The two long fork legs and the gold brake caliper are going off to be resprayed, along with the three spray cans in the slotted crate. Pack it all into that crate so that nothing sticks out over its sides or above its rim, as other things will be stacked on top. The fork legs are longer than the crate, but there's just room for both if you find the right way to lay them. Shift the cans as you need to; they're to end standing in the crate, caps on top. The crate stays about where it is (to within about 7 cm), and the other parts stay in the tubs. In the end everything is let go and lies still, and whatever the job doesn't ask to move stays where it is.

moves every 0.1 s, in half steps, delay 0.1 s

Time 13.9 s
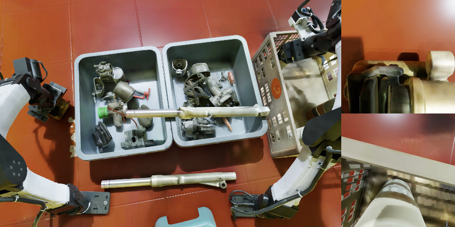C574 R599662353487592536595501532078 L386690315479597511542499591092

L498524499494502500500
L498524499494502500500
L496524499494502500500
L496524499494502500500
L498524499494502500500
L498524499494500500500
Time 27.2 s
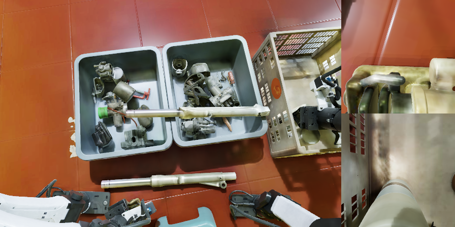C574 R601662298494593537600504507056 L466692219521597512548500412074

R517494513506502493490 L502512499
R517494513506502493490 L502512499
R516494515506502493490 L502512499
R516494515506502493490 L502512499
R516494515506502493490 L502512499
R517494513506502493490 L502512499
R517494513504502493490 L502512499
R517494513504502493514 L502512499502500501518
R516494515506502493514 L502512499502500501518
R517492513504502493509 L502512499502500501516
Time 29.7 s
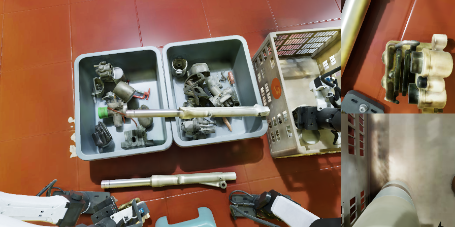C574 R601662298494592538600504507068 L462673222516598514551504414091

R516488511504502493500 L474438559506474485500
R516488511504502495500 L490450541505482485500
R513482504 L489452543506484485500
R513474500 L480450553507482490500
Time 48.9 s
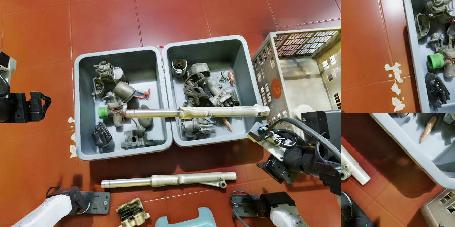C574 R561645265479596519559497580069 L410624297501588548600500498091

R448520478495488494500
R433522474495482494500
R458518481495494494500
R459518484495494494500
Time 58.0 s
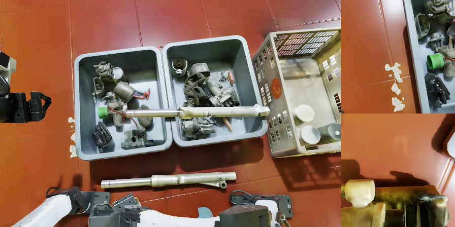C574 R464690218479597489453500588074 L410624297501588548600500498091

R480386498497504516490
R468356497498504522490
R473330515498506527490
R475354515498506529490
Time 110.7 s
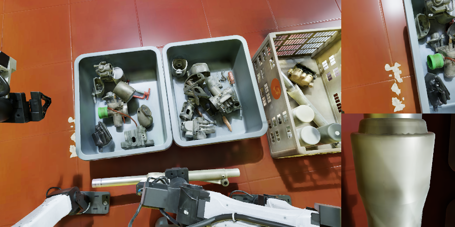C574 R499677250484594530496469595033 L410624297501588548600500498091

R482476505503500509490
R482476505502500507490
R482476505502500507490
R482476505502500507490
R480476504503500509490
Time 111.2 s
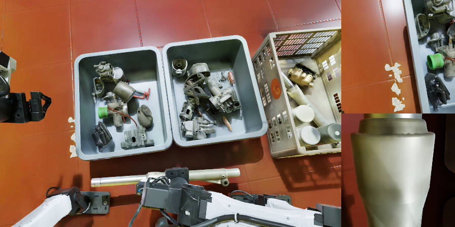C574 R499677250484594530496469595033 L410624297501588548600500498091

R480476504503500509490
R496454513503502509490
R511432520503502509490
R532398534503506511490
R540374549504508514490
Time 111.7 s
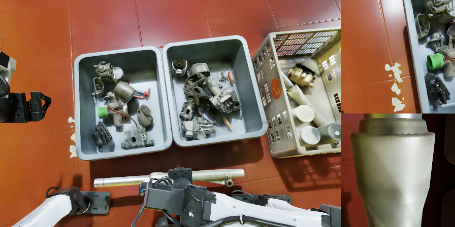C574 R504672250487594530497469595033 L410624297501588548600500498091

R548368564504512514490
R553372568504514514490
R561390570502516509490
R567402570500518506490
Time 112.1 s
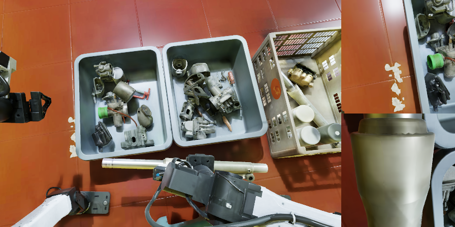C574 R517652261488594533509468594033 L410624297501588548600500498091

R558420563500516506490
R548434558502512509490
R541442552500510508490
R525458535500504508490
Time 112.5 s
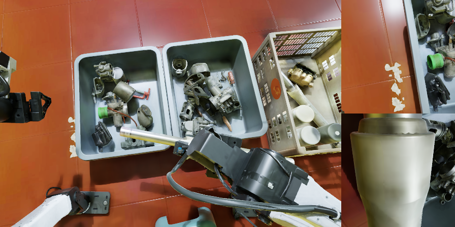C574 R528643270492593535521467592033 L410624297501588548600500498091

R528462538500504508490
R533464543500504508490
R546458555502508509490
R531462545503504509490
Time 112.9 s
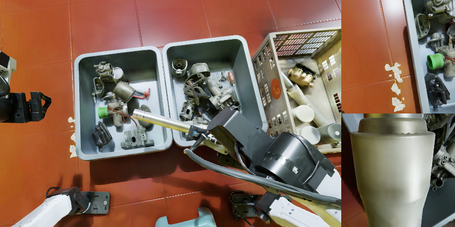C574 R536639276494594535529468590033 L410624297501588548600500498091

R529464542503502509490
R533466545501502511490
R544464555502506513490
R529470548503502511490
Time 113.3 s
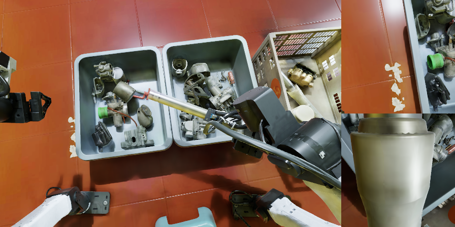C574 R545635283495593536537468587033 L410624297501588548600500498091

R525476549503500511490
R526478554500500513490
R535478565502504515490
R523482557502500513490
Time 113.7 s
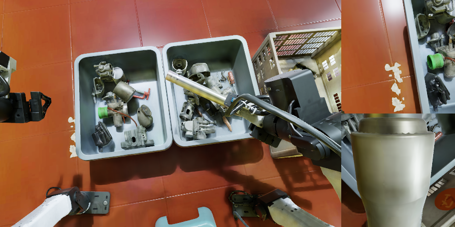C574 R554632289496592539545467583033 L410624297501588548600500498091

R524484559502500513490
R526480568504498516490
R536476577505502518490
R523482563506500516490
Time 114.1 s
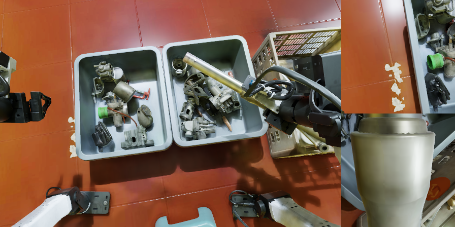C574 R563630296498592539552468579033 L410624297501588548600500498091

R523482563508498517490
R526480568509498519490
R537476580511502520490
R524482568509500517490
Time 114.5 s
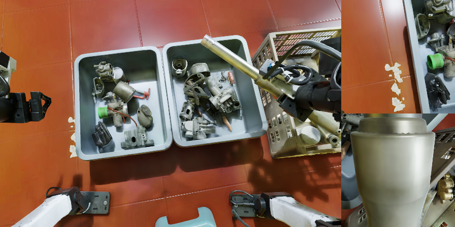C574 R574628304499592540559468574033 L410624297501588548600500498091

R525482570511498518490
R529480571511498520490
R539476580513502520490
R526480566513500519490
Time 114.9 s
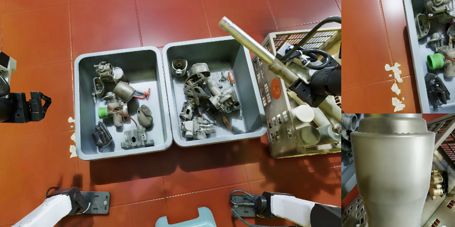C574 R582627312500591542565468569033 L410624297501588548600500498091

R527484564513500520490
R530482569514500523490
R543476581516502524490
R529480565515498519490
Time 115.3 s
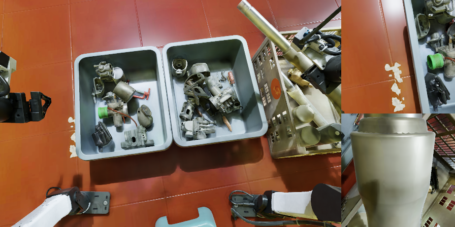C574 R591626320500590543571469563033 L410624297501588548600500498091

R529484563515498521490
R530482567516498524490
R543478581520502525490
R530482567518500522490
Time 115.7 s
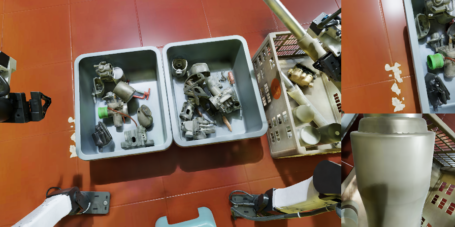C574 R599626326501590544575471559033 L410624297501588548600500498091

R519500549514492536490
R510512538514486550490
R499518531517480561490
R488520526520476566490
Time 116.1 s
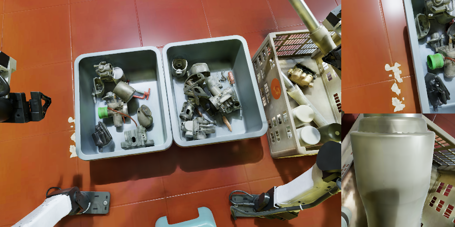C574 R607629330494590544581479555033 L410624297501588548600500498091

R481530509523472563490
R475540495526472562490
R472540488527472558490
R471508479532478547490
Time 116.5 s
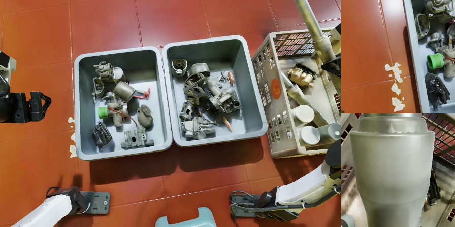C574 R613643329474587541582497558033 L410624297501588548600500498091

R469472487541482539490
R462452495546484535490
R455442497544484534490
R456442501542486533490
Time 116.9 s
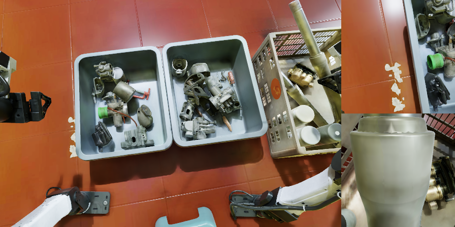C574 R617652324468585541580502559033 L410624297501588548600500498091

R459444505540488533490
R461448505538488532490
R461448505537490532490
R462448508538490532490
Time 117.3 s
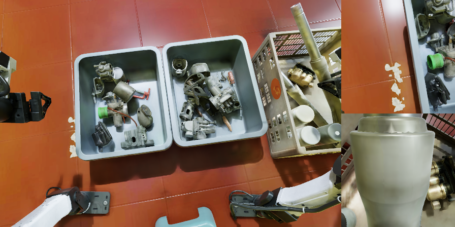C574 R617654322465584543579502561033 L410624297501588548600500498091

R462446508538490532490
R459440511538490532490
R456436514537490530490
R455432518537490530490
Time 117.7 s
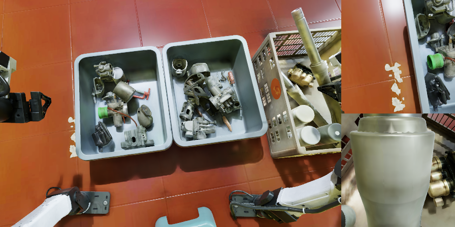C574 R618656320464583543579502561033 L410624297501588548600500498091

R454430520537492530490
R454432520537492530490
R455432518537492530490
R453432517537492532490
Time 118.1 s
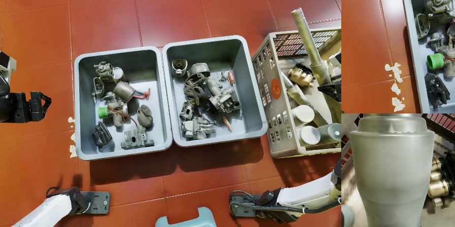C574 R618656320465583543579501561033 L410624297501588548600500498091

R453434517537492532490
R455434518537492532490
R455434518535492531490
R455434518535492531490
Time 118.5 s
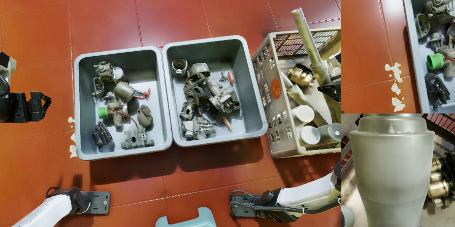C574 R618656320464583544579501562033 L410624297501588548600500498091

R455434518535492531490
R462444508533492529490
R470456497531494528490
R474466488529494527490
R481472486530494526490
R479476492529494523490
R476480497527494521490
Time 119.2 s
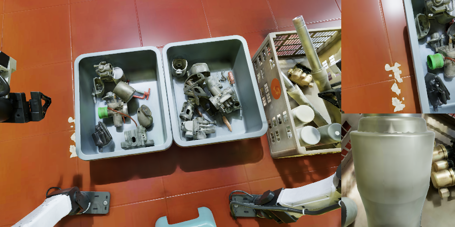C574 R620660315464583542579503561033 L410624297501588548600500498091

R469484505523494519490
R465486513522494517490
R463490518522494519490
R458496521519494520490
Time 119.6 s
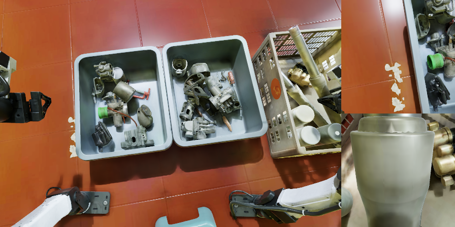C574 R622664313468586540579501561033 L410624297501588548600500498091

R456504520515494521490
R455512518513494520490
R458522517509496519490
R459530513506496521490
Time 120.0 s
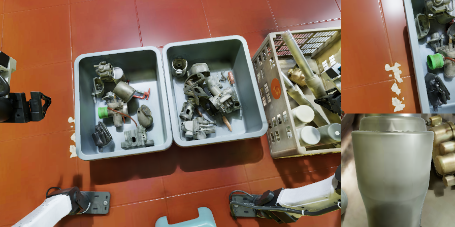C574 R621668314472588537579500561033 L410624297501588548600500498091

R459534511503496520490
R462540508500496521490
R465546506498498520490
R464552502496498522490
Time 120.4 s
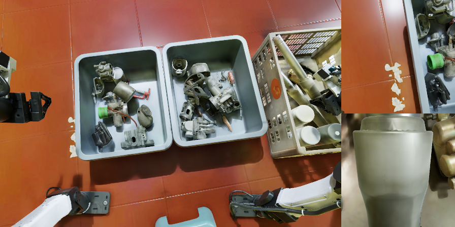C574 R621672315476591534579498561033 L410624297501588548600500498091

R463556497495496524490
R463550497496494526490
R461552497496494528490
R460554494494494527490
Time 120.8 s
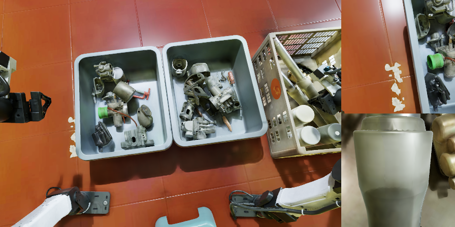C574 R621674315480593532580497560033 L410624297501588548600500498091

R460558494494494527490
R461560492494494527490
R461564491492494527490
R462566489490494526490
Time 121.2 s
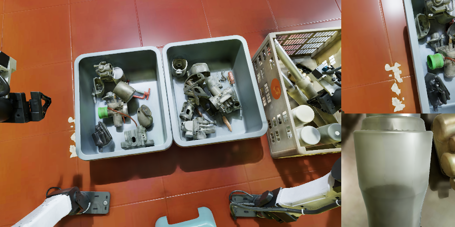C574 R621675315480593531580497560033 L410624297501588548600500498091

R462566489492494527490
R462566489492494527490
R462566489490494526490
R462566489490494526490
R462566489492494527490
R462566489492494527490
R462566489492494527490
R462566489490494526490
R462566489490494526490
R464564489492494527490
R464564489492494527523
R462564489492494527523
R462564489490494526519
R462560487490496526500
R462558489490496526500
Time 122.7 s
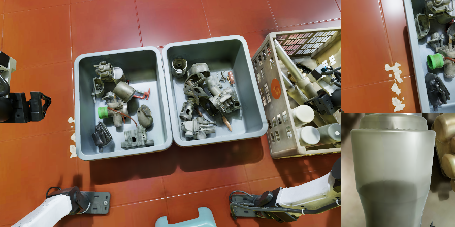C574 R621676316480593531579497561054 L410624297501588548600500498091

R462556487490496526500
R462556487490496526500
R462556487490496526500
R472536483491498522500
R481514480492498521500
R493484473494498515500
R509454478500498506500
